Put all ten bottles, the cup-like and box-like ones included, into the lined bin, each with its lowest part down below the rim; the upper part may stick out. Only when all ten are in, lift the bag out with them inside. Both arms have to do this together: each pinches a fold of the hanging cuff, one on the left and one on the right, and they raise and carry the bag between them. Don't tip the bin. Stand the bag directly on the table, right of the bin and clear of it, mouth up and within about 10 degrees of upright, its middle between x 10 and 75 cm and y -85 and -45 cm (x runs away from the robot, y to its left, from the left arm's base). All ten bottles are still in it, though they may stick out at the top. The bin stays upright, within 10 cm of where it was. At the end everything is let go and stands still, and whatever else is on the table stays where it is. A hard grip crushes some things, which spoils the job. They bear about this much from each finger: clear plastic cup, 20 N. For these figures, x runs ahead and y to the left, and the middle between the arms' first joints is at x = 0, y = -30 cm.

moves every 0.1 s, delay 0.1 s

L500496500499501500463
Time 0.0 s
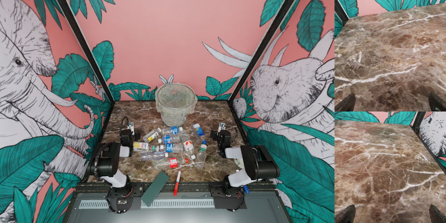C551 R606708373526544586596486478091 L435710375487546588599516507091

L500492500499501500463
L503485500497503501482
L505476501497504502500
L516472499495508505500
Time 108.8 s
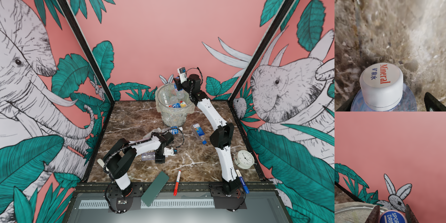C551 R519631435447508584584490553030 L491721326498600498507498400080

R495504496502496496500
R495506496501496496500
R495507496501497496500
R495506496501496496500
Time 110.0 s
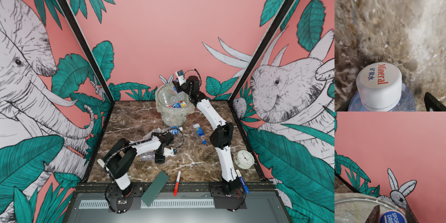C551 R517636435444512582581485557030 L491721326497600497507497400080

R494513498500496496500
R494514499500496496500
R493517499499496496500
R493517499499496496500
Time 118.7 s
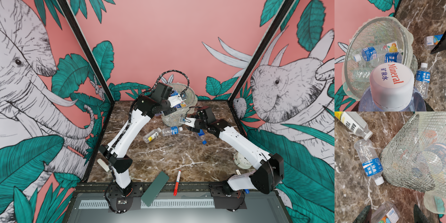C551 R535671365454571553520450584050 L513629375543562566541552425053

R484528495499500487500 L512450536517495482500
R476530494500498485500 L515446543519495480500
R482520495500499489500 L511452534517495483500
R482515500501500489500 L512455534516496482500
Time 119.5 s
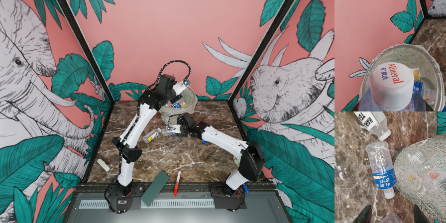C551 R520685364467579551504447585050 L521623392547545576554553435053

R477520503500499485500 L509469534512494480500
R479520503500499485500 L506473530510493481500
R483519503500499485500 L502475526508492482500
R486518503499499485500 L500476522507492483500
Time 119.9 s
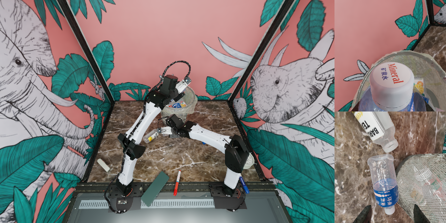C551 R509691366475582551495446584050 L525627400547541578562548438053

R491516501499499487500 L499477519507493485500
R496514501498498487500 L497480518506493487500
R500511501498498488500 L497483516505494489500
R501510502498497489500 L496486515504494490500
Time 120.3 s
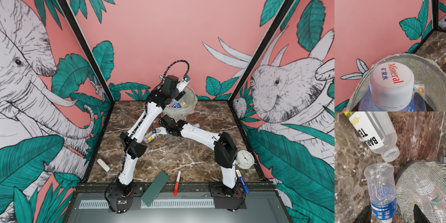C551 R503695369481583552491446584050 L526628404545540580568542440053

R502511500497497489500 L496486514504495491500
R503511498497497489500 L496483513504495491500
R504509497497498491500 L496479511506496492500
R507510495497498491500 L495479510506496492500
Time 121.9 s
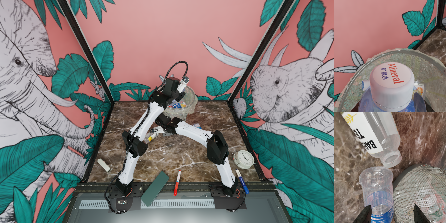C551 R501698372487586549483449584050 L525634407542543580574535442053

R508506495498499494500 L496475506508498494500
R508506495498499494500 L496474506508498494500
R508506495498499494500 L496474506508498494500
R508506495498499494500 L496473506508498493500
R507506496498499495500 L496473506508498493500
R505505497498499497500 L496473506508498493500
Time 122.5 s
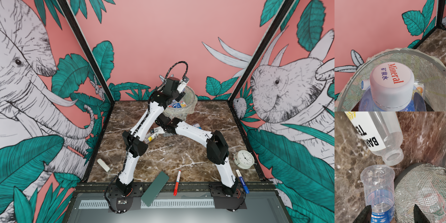C551 R502699371489587549482450585050 L525635407542544580574535442053

R502503498 L496473506508498494500
R501502498 L496473506508498494500
R501502498 L497473506508498494500
R501502499 L497473506508499494500
R501501499 L497473506508499494500
R501502499 L497473505508499494500
R501502499 L498473505508499494500
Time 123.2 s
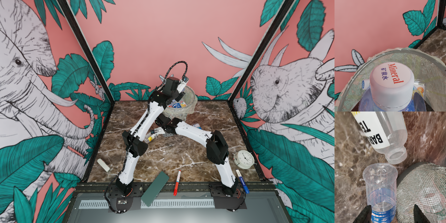C551 R502699371490587548481451585050 L525635407541544580574535442053

R501501499 L499473505508499494500
R501501499 L499473505508499494500
R501504499499500499529 L499473505508499494500
R501507500499500499529 L499474505508499494500
R501508500499500499514 L499474504508499494500
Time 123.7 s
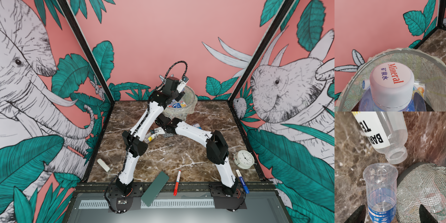C551 R502700371490587548480451585078 L525634407542543580574535443053

R501509500 L499476504507499494500
R500510501 L498478504507499495500
R500510501 L498479503506499495500
R500512501499501499500 L498479503506499495500
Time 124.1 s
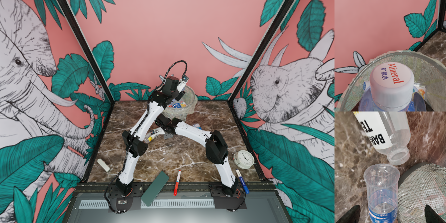C551 R502701371490587548480451585079 L525633407542542581575535443053

R501514501 L498480503506499496500
R501512501 L498480503506499496500
R501511502 L498480503506499496500
R501510502 L498480503506499496500
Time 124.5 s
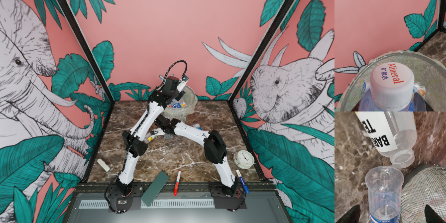C551 R502704371491588547480452586079 L525633407542542581575535443053

R501511502 L498480503506499496500
R501514501 L498480503506499496500
R501515502 L498481503506499496500
R501514501 L498484502505500497500
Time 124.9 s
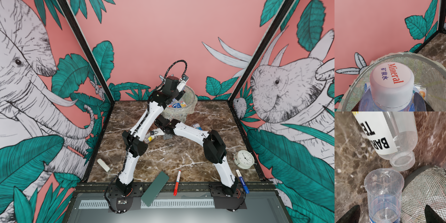C551 R502705372491588547480452585079 L525632408542540582575535444053

R501513501 L498491501502500498500
R501513502 L498497500
R501512502 L499499499
R502514502 L500503499499500500500
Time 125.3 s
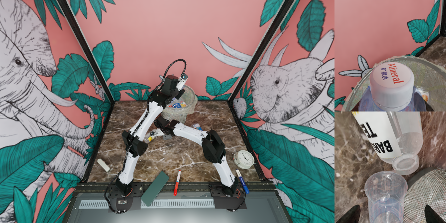C551 R501707372491588547480452585079 L525630409542537583576535446053

R503514502 L500506498
R503514502 L499505498498500501500
R502513502 L499508498497500501500
R501514502 L499508498497500501500
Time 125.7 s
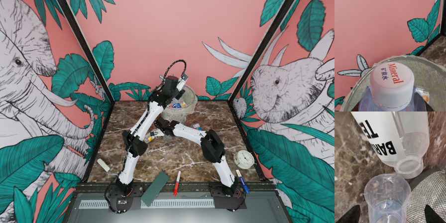C551 R501710373491588547480452585079 L525631410542538583576535445053

R501513501 L499509498497500502500
R502514502 L499513499496500502500
R502514502 L499515499495500502500
R502513502 L499517500495500503500
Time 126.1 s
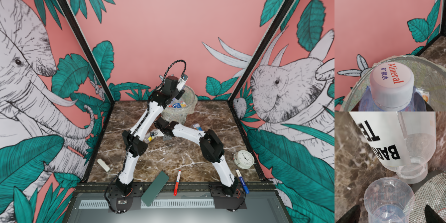C551 R501712373491588548480452585079 L525631410542538583577534446053

R502514501 L499520500494500503500
R502514501 L499522501494500503500
R502514501 L500523501494500503500
R502511501 L501526501493500504500
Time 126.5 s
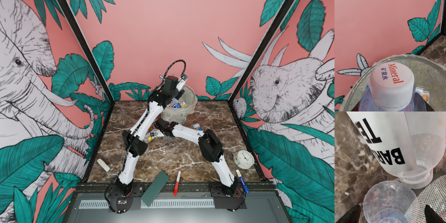C551 R501714374491588548480452585079 L524632410542538583577534446053

R502509500 L501529501493500504500
R502507500 L501530501493500505500
R502506500 L501531502492500505500
R503506499 L501528502493499504500
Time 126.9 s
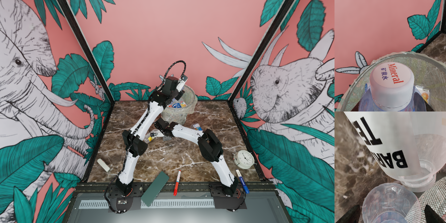C551 R501715374491587548480452585079 L524634410541540582576534445053

R503507499 L501528502493499504500
R503507499 L500526501493499504500
R503506499 L500526501493500504500
R503506499 L500527501493500504500
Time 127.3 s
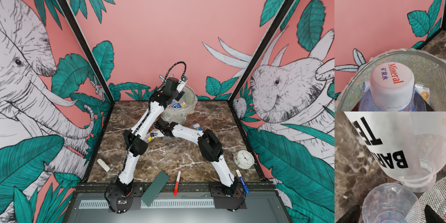C551 R501715374491587548480452585079 L524637411540543581576534445053

R503506499 L500527501493500504500
R503506499 L500526501494500504500
R503506499 L500527501493500504500
R502505499 L501530501493500504500
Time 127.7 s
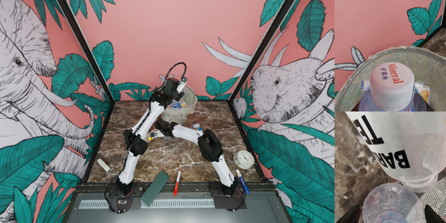C551 R501716374492588547480452585079 L524639411539544581576533445053

R501503500 L500532501492500504500
L500531501492500504500
L500531501492500504500
R499501499 L501532501492500505500
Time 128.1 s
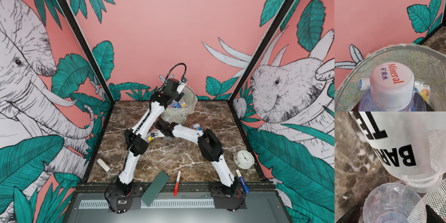C551 R501716374492588547480452585079 L524641412539546580576533444053

R499502499 L501532501492500505500
R499502499 L501531500492500505500
R500500500 L500500500500500500500
L500500500
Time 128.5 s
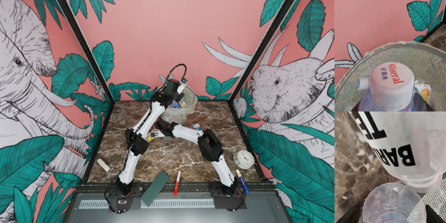C551 R501716374492588548480452585079 L524643412538547580576533444053

hold
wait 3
R498500499500500501495 L500501500500500500523
R497501498500500501495 L500501500500500500523
R498501499500500501490 L500501500500500500514
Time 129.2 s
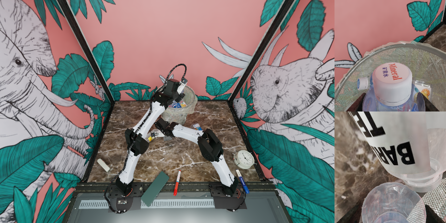C551 R502716375492588548480452585076 L525643412538546580576533444068

R498501499500500501490
R499501499500500501490 L498498496
R499500499500500501490 L496494492
R499495498501500501490 L490487484497501501500
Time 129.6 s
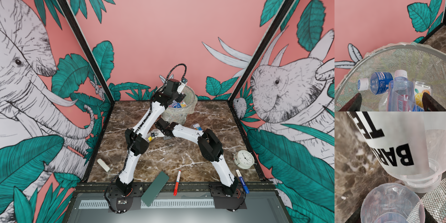C551 R501716375491588548480452585063 L525642412539546580576533444075

R500489496501500501490 L483482476495501502500
R500477491501500502490 L472478468493502503500
R501466488502501503495 L463474463492502502500
R502453481503502505495 L460476462492503502500
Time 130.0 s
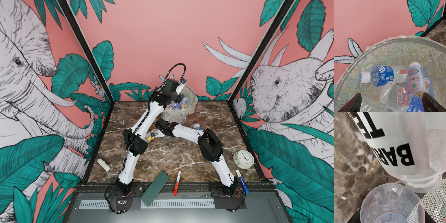C551 R502716374492588547480453586060 L519639408537550578576532444075

R500441477504502508495 L463488464491503503500
R500441478505503508505 L473502469490504504500
R502442480505504510500 L478513472488505505500
R507447480505506510500 L479516474488505505500
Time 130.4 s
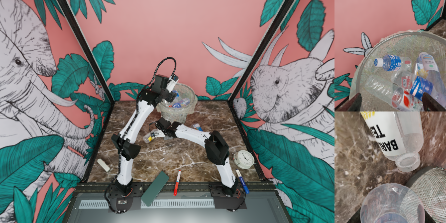C551 R501702368486586549483449584060 L508633400536554576576529443075

R510447479505506510500 L476514472489505505500
R507456484505505508500 L482508475492504504500
R506453486506506510500 L482505474493505504500
R509452486506507511500 L482505474493505504500
